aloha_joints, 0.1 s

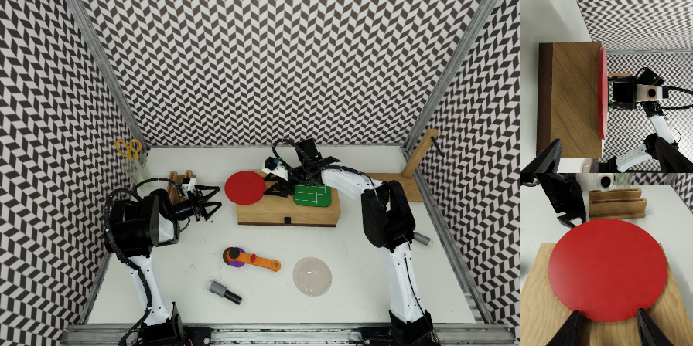R joints 24 131 104 -25 -49 -47, 449 44 112, 4 85 -53, 100 -3 3, 51. L joints 10 119 42 70 73 -81, 404 214 110, 45 -89 -5, -1 -6 100, 87. Camera -119 57 879, 63 1 -77, 0 -100 -2
[0.177, 2.071, 0.726, 1.224, 1.281, -1.408, 0.92, 0.423, 2.295, 1.821, -0.431, -0.850, -0.821, 0.54]

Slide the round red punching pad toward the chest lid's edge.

[0.176, 2.067, 0.715, 1.214, 1.283, -1.404, 0.93, 0.427, 2.304, 1.811, -0.453, -0.838, -0.829, 0.53]
